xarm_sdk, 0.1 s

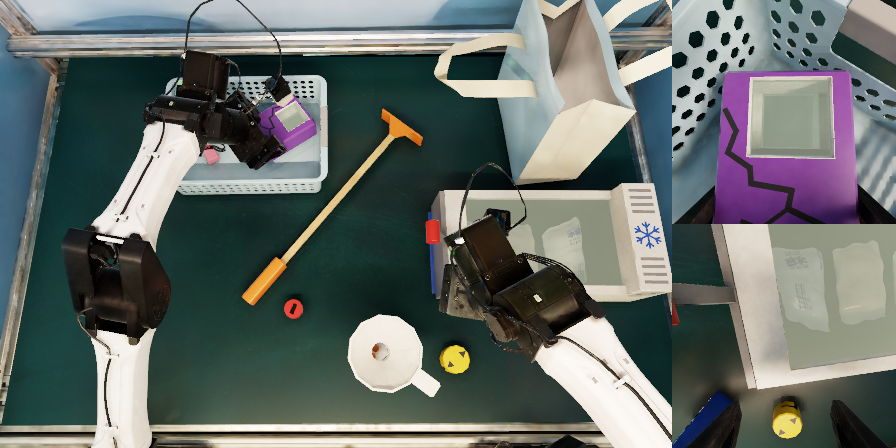R 264 -202 129, 24 -6 -97, -16 -99 2, 65. L 572 134 47, 32 -46 -83, -82 -58 0, 80. Camera 150 -1 853, 29 1 -96, 0 -100 -1
right.set_servo_cartesian([264.4, -202.4, 128.6, 178.9, -14.3, -9.0])
right.set_gripper_position(595)
left.set_servo_cartesian([572.1, 133.5, 46.9, 179.8, -33.9, -54.7])
left.set_gripper_position(742)

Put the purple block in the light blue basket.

right.set_servo_cartesian([266.0, -201.2, 130.4, 179.0, -15.0, -8.7])
right.set_gripper_position(592)
left.set_servo_cartesian([573.5, 135.4, 37.5, 180.0, -33.3, -55.1])
left.set_gripper_position(363)
